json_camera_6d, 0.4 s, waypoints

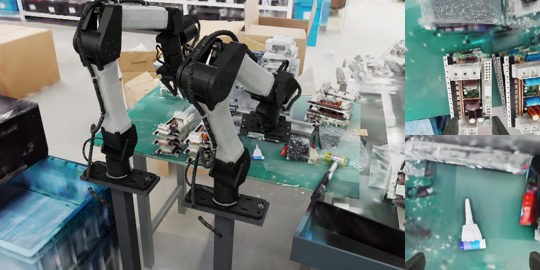R 181 9 1131, 3 47 88, 98 17 -12, 94. L -71 -131 1181, 13 79 60, 88 19 -44, 31. Camera 638, 0 -87 -49
{"right": {"position": [0.181, 0.009, 1.131], "rotation": [0.206, -0.864, 0.459, 0.978, 0.167, -0.123], "gripper": 0.094}, "left": {"position": [-0.071, -0.131, 1.181], "rotation": [0.464, -0.581, 0.668, 0.877, 0.195, -0.439], "gripper": 0.031}}

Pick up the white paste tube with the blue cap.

{"right": {"position": [0.171, 0.026, 1.145], "rotation": [0.065, -0.957, 0.283, 0.997, 0.050, -0.062], "gripper": 0.094}, "left": {"position": [-0.057, -0.093, 1.184], "rotation": [0.449, -0.551, 0.704, 0.890, 0.208, -0.405], "gripper": 0.030}}
